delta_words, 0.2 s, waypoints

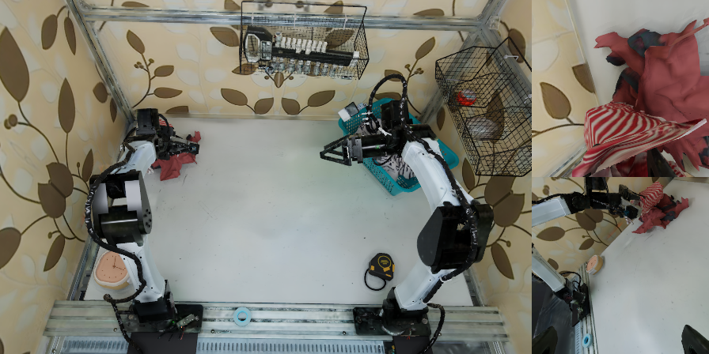R 169 675 525, -94 32 9, 29 66 70, 94. L -308 835 687, -1 74 67, -17 66 -73, 33. Camera 961, 1 84 55, 100 -1 0

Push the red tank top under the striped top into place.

R right 0 tipaway 0 close 1 L right 25 down 10 near 2 cw 3 close 33
